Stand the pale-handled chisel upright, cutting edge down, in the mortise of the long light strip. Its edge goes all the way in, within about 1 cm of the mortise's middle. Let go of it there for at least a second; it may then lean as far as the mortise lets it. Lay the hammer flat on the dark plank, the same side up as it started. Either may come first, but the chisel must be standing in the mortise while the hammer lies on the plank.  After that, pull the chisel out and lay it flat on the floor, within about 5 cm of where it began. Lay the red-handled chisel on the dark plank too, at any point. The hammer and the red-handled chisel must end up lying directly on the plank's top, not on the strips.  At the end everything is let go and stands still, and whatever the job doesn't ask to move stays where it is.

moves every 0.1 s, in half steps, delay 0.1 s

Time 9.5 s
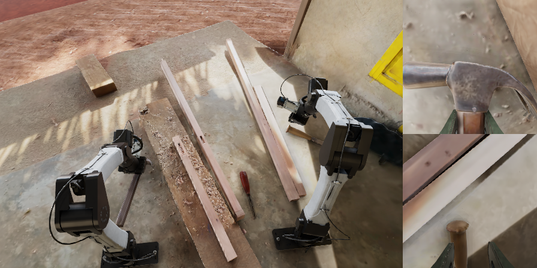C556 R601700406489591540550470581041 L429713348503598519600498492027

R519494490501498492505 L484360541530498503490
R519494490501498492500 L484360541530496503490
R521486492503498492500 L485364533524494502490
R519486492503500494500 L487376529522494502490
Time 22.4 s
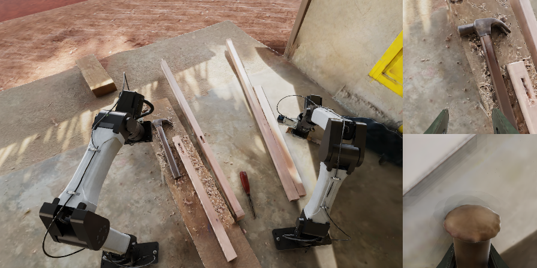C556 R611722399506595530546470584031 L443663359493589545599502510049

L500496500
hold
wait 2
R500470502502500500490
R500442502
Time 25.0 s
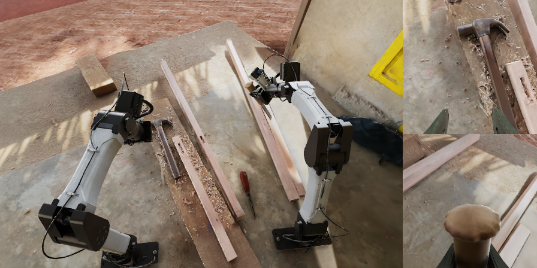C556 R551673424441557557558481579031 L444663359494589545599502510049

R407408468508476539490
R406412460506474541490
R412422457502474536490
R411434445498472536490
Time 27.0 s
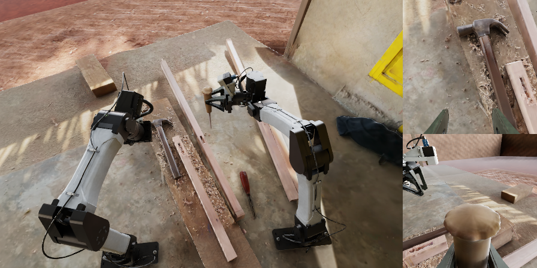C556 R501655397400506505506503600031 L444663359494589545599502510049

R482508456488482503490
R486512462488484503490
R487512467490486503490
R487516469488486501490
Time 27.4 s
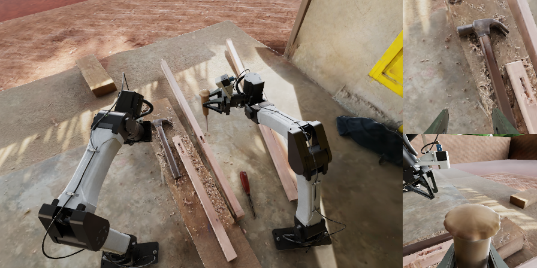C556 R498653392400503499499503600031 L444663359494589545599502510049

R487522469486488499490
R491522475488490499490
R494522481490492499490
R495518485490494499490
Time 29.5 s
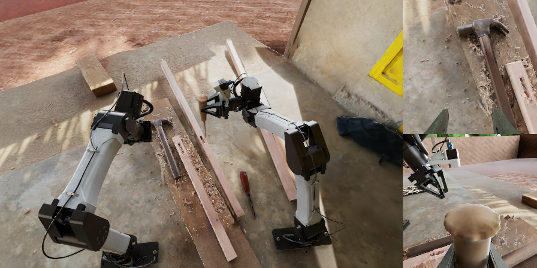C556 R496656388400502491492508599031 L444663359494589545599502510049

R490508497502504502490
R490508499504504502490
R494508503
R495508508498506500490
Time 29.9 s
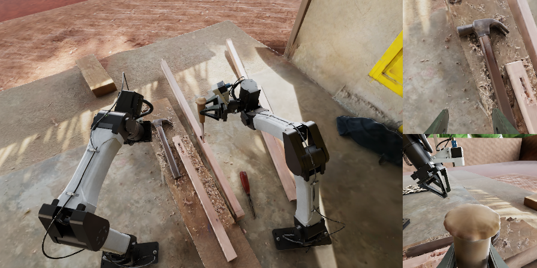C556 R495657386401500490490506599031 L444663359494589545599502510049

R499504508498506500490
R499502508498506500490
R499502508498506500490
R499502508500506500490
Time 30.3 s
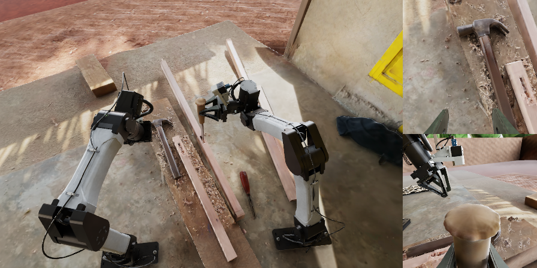C556 R494658386401500490490506599031 L444663359494589545599502510049

R499500508
R499500506
hold
hold
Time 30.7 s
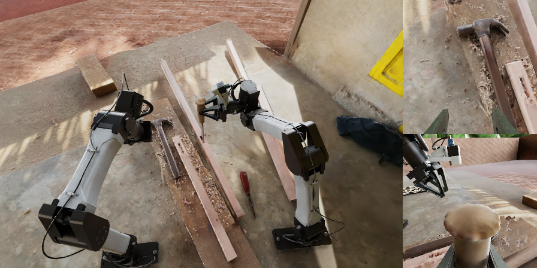C556 R494658386400501492492507599031 L444663359494589545599502510049

hold
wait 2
R498510498
R498522498
R498538496
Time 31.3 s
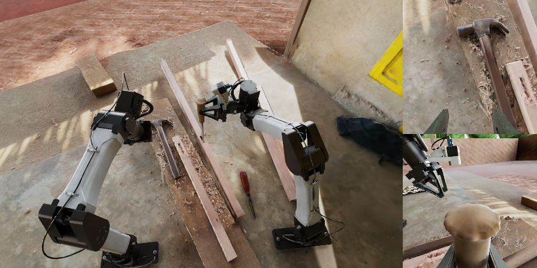C556 R494658387400500493493506600031 L444663359494589545599502510049

R498548496
R498544498
R498528498
R498520498
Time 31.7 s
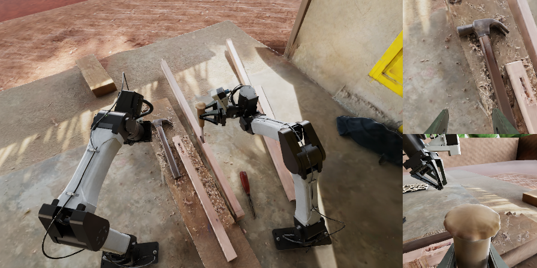C556 R494665386400500492492506600031 L444663359494589545599502510049

R498516498
R498520498
R498524498
R498524498
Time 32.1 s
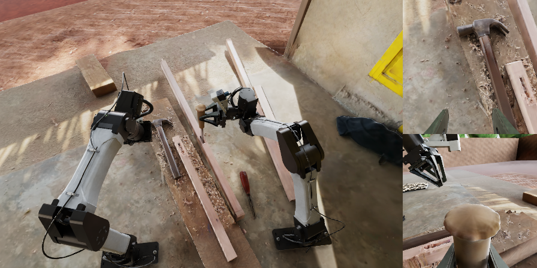C556 R494667386400500492492506600031 L444663359494589545599502510049

R498522498
R498516498
R498510498
R498506498
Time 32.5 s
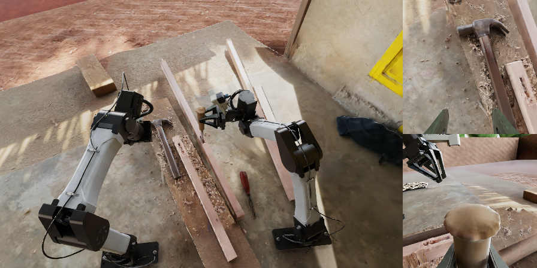C556 R494670386400500492492506600031 L444663359494589545599502510049

R498506498
R500506498
R500506500
R500506500
R500506500
R500506500
R500506500
R500506500
R500506500
R500506500
R500506500
R500504500
R500504500
R500504500
R500504500
R500504500
R500504500
R500504500
R500504500
R500504500
R500504500
R500504500
hold
R500504500498500500540
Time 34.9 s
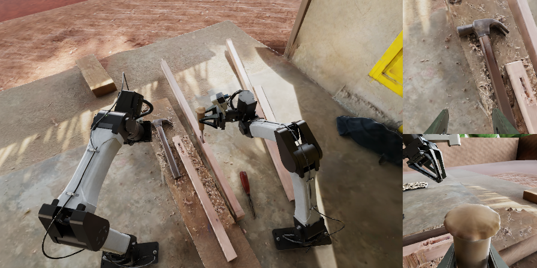C556 R494670386400500492492506600031 L444663359494589545599502510049

R500504500498500500540
R500498500500500500540
R500484500504500502523
R500480500504500502513
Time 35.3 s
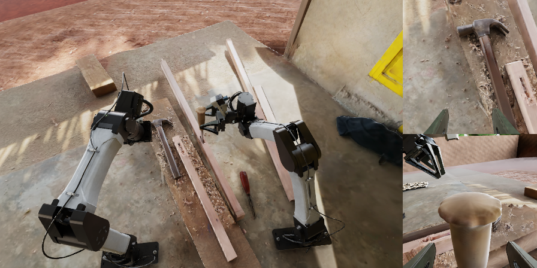C556 R494673386400501492493508599083 L444663359494589545599502510049

R500482500
R500482500
R500482500
R500482500
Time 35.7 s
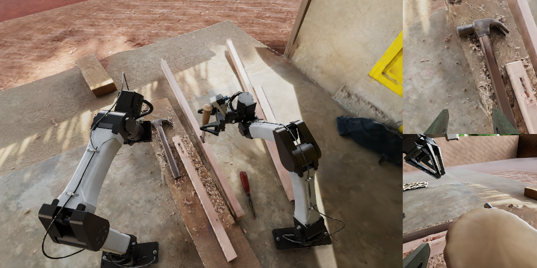C556 R494673386400501492493508599091 L444663359494589545599502510049

R500484500
R500484500
R500484500
R500484500
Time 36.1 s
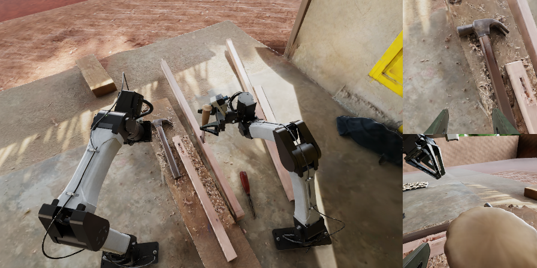C556 R494672386400501492493508599091 L444663359494589545599502510049

R500484500
R500486500
R500486500
R500486500
R500490500
R500494500
hold
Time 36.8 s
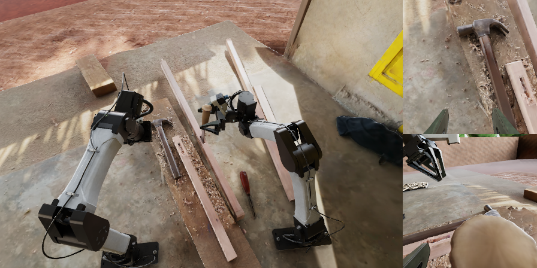C556 R494671385400500492492507599091 L444663359494589545599502510049

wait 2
R508500505497500506500
R513500507495500510500
R519516510485500509500
R521538512475500505500
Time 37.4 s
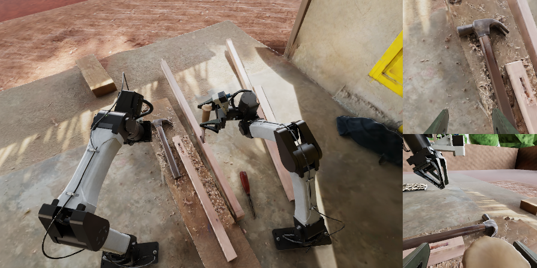C556 R494664385401494492492497600091 L444663359494589545599502510049

R522560516470498503500
R524576523464498500500
R524578523462500498500
R516568520466500495494
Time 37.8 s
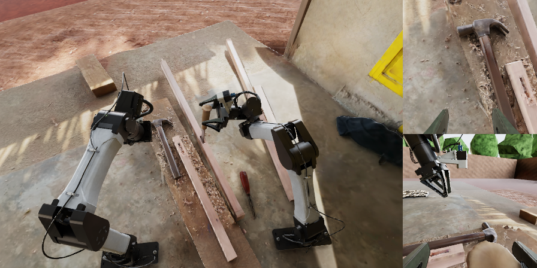C556 R496662385401486491491497600091 L444663359494589545599502510049

R512560517473500493494
R509558515479500494489
R509558515483500494489
R509560515484500494489
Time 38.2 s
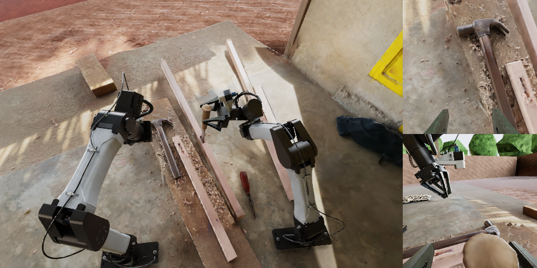C556 R497663385401486491491504599079 L444663359494589545599502510049

R509560515486502495489
R507550513488502495489
R506528505494500497489
R504514500496500498489
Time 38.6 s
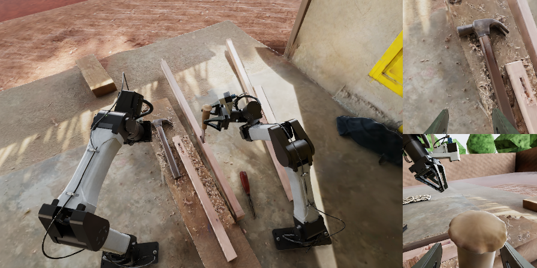C556 R498669387401487493492509599063 L444663359494589545599502510049

R502510498498500498489
R500508498498500498489
R500508498498500498489
R500506498500500500489
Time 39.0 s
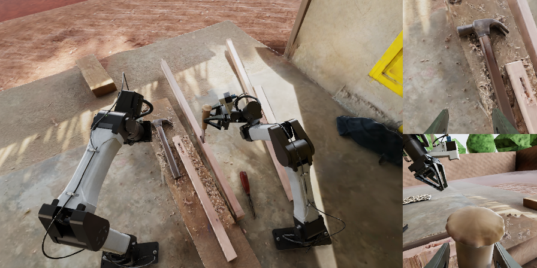C556 R498669387401487493491511599046 L444663359494589545599502510049

R500504498500500500489
R500502498500500500489
R500502500500500500489
R500500500502500500489
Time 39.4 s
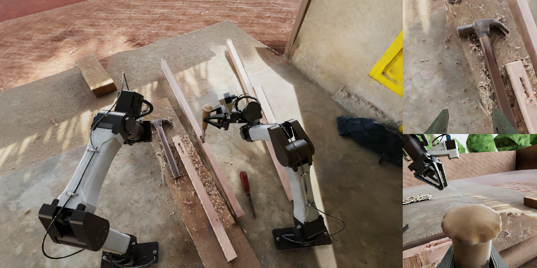C556 R498670387401488493491511599031 L444663359494589545599502510049

R500500500502500500494
R500500500500500500494
R500500500500500500494
R500500500500500500504
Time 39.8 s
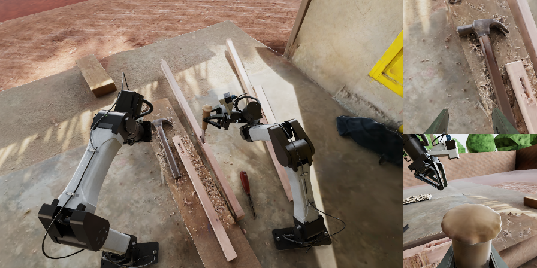C556 R498670387401488493491511599031 L444663359494589545599502510049

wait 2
R500488500500500500490
R500476502
R502456502
R502434502
R504404502
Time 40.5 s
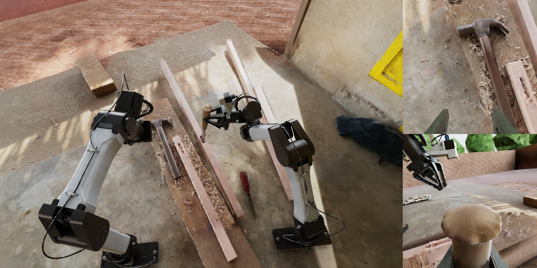C556 R498670388401488494492513599031 L444663359494589545599502510049

R504374502508498503490
R510342505514500505490
R512344501521502508490
R510356497527504511490
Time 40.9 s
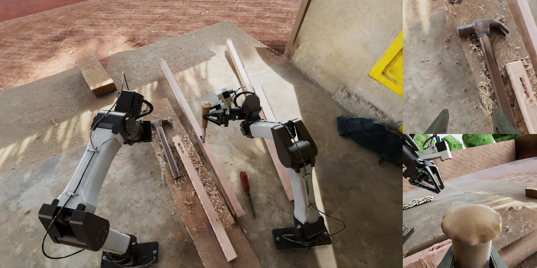C556 R498667390401492494492522597031 L444663359494589545599502510049

R512348499525504511490
R526360525521516506490
R542358545526526505490
R539362534533524507490
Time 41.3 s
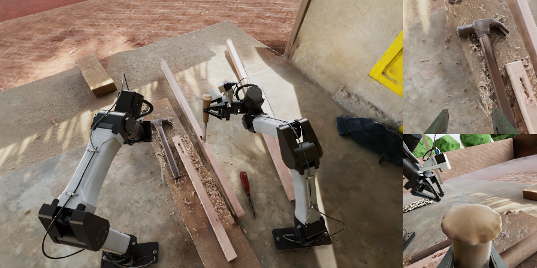C556 R500661393400494496495525597031 L444663359494589545599502510049

R535362532539526508490
R536374538534530503490
R547378551534536502490
R549374553538536502490
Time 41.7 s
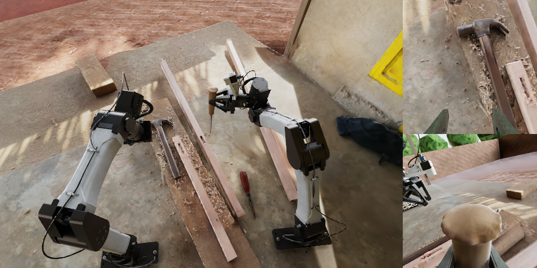C556 R505658401400498508507524597031 L444663359494589545599502510049

R560374559540540498490
R562376557539540494490
R556374546539534494490
R560376544541534490490
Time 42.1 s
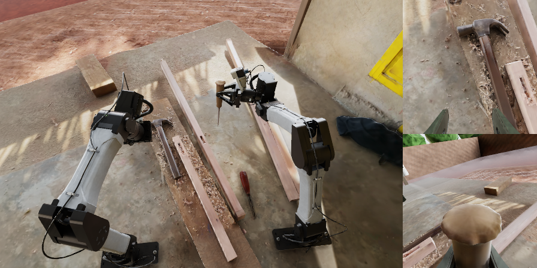C556 R514659412403505526526522594031 L444663359494589545599502510049

R566380543539536488490
R559382534539532488490
R565384535540530484490
R571388533538530480490
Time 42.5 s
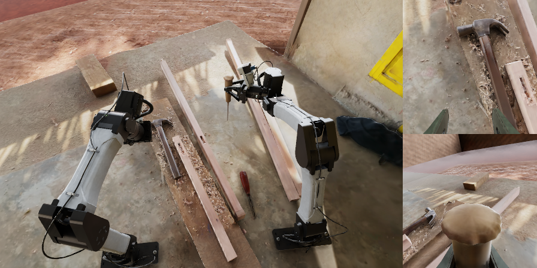C556 R524661420410514541543516589031 L444663359494589545599502510049

R564386527538526482490
R570388525540526480490
R572392524537526476490
R566390519535522477490
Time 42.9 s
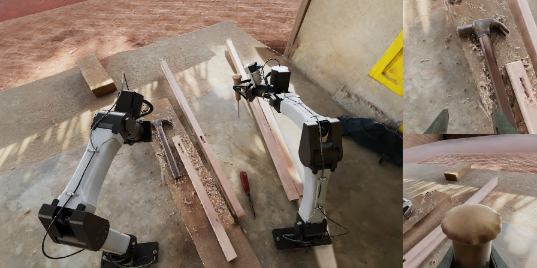C556 R535666426419525553556509582031 L444663359494589545599502510049

R570392519535520473490
R573396516535520471490
R567398513533518473490
R571402509531516471490
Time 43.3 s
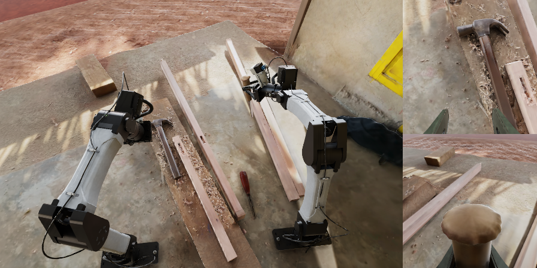C556 R546671429429537560565501576031 L444663359494589545599502510049

R574406508529514469490
R570404507531512469490
R572406505530512467490
R572410501526510466490
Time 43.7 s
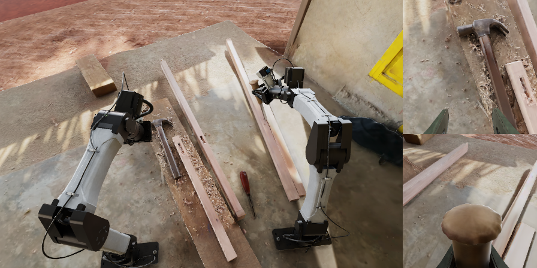C556 R558677430441550563570492571031 L444663359494589545599502510049

R570410501526510466490
R574414500526508466490
R575422494522506464490
R573424491520504464490
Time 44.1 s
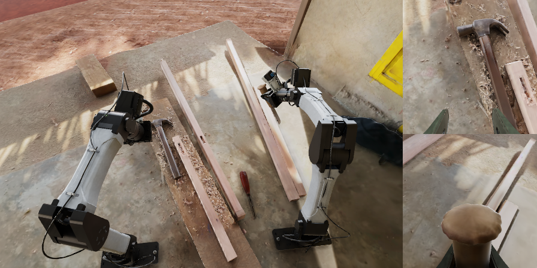C556 R570684428453561563571484569031 L444663359494589545599502510049

R571426489518504464490
R572428487516502463490
R570432485516500463490
R572436483514498465490
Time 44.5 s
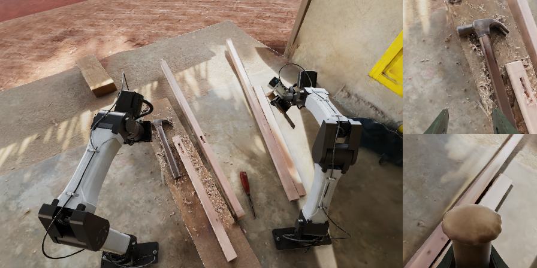C556 R582690424464572559569477569031 L444663359494589545599502510049

R571442477512498465490
R569450473508498465490
R568456467504496464490
R566464461500494466490
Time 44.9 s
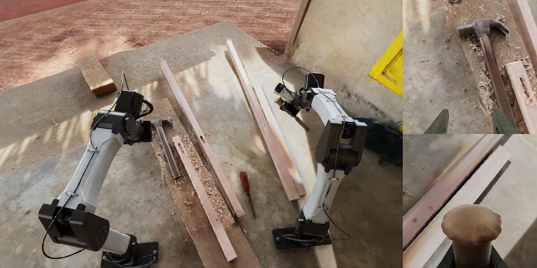C556 R593695419475580554564472571031 L444663359494589545599502510049

R566468461500494466490
R567468459500492466490
R565470456495490467490
R563470456495490467490
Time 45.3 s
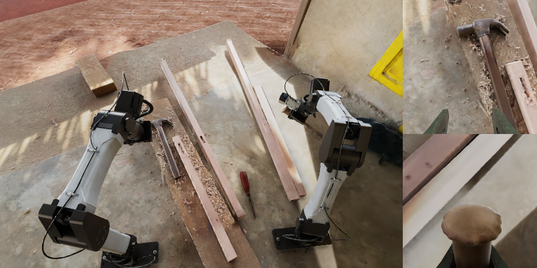C556 R603702410485589544558472577031 L444663359494589545599502510049

R562474460497490468490
R561484456493490467490
R561486454493490469490
R552494467497492472490
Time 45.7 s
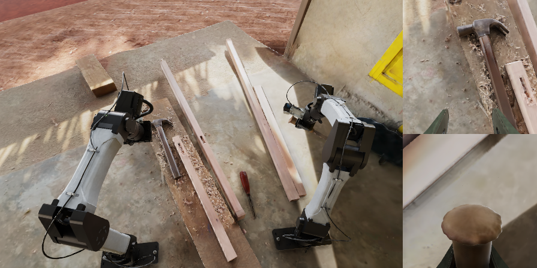C556 R611709402494594533551474582031 L444663359494589545599502510049

R542500478500494476490
R533500491504494480490
R526488499506496484490
R520490504507498487490
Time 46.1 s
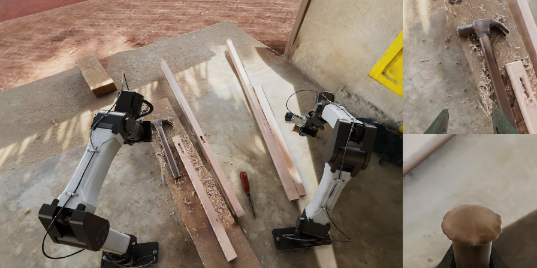C556 R616716396499596528545476586031 L444663359494589545599502510049

R515494508509500489490
R511496507507500493490
R509494507505500492490
R511494509507502493490
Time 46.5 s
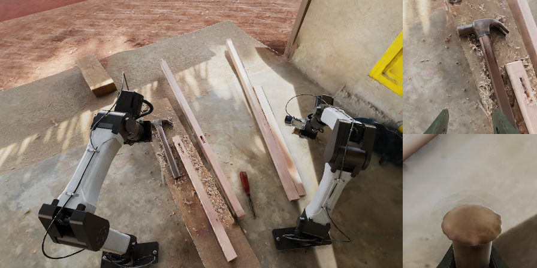C556 R617719396501596529544474586031 L444663359494589545599502510049

R511500509505502494490
R510502505503502494490
R509502507503502494490
R509498507505502494490
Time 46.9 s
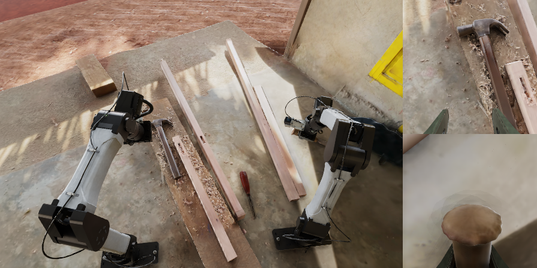C556 R617722396502596529544473586031 L444663359494589545599502510049

R509496507504502496490
R508494505
R506492505
R506492505
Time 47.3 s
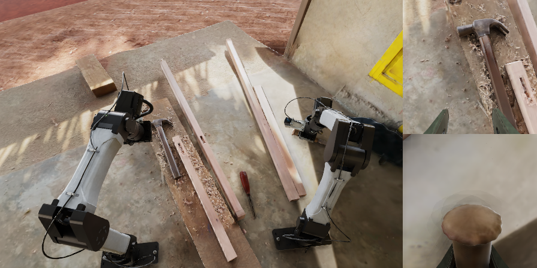C556 R618722396504595530543472585031 L444663359494589545599502510049

R505492507
R505492507
R503492506
R504492504
R502492504
R502492504
R502492504
R502492504
R502492504
R500492504
R502494504
R502494504
R502494504
R500494504
R500494504
R500494504
R500494504
R500494504
R500494504
R500494504
R500494504
R502494502500500498514
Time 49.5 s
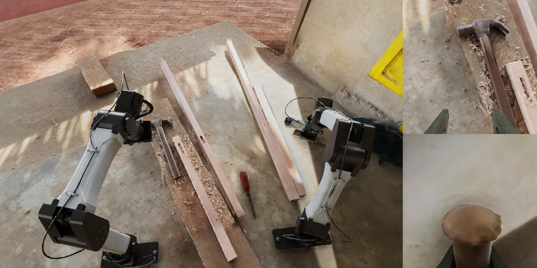C556 R619722396504595530544471585031 L444663359494589545599502510049

R502494502500500498513
R502494502500500500509
hold
R496502496
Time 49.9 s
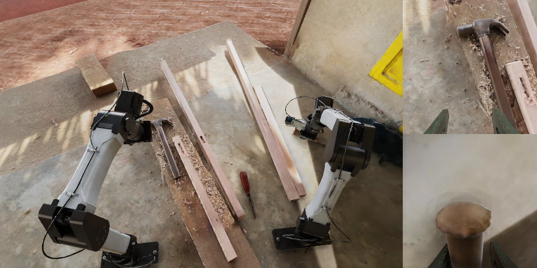C556 R620721397505595531544470585043 L444663359494589545599502510049

R496502496
R495474489
R495446485500502502500
R490402481502506502500
R486370480506510503500
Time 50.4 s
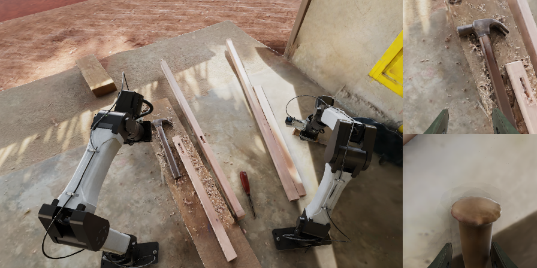C556 R618718394504596527545474586043 L444663359494589545599502510049

R459378466506520505507
R435404451503528506507
R417450443497530510500
R416492437491530511500
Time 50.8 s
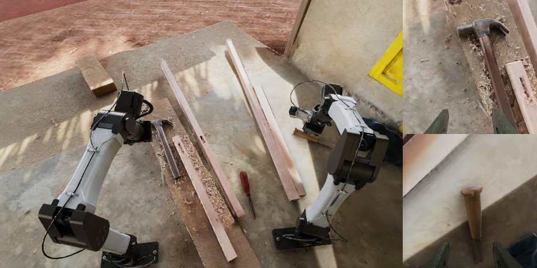C556 R612696388505595531553471580049 L444663359494589545599502510049

R425520432485532512500
R447528444485524509500
R447522446487524507500
R442520442487526507500
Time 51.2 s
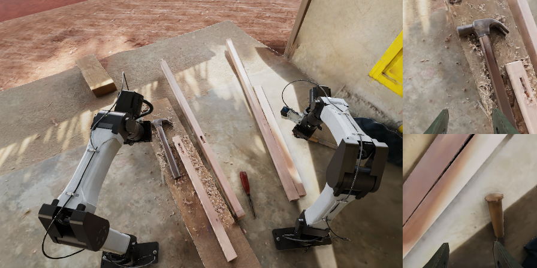C556 R601694381503596528563477574049 L444663359494589545599502510049

R429518432487528509500
R447518448489524507500
R449522446489524507500
R444528442487526507500
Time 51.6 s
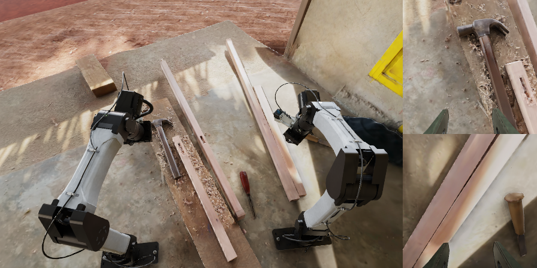C556 R590693374502597525572481567049 L444663359494589545599502510049

R431530431485528509500
R449526446487524507500
R453526447489526507500
R448530442487528507500
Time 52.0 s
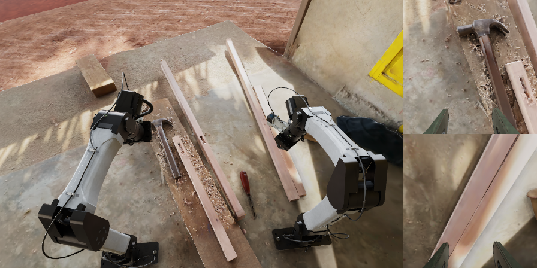C556 R581694367500598522579486560049 L444663359494589545599502510049

R435532431487528507500
R451528445487524505500
R455530445487526505500
R450534443487528505500
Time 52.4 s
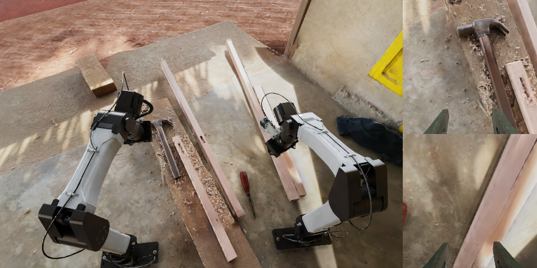C556 R571695361498598520585491551049 L444663359494589545599502510049

R439538431487528505500
R457532447490524503500
R459532450490526503500
R451534447489528505500
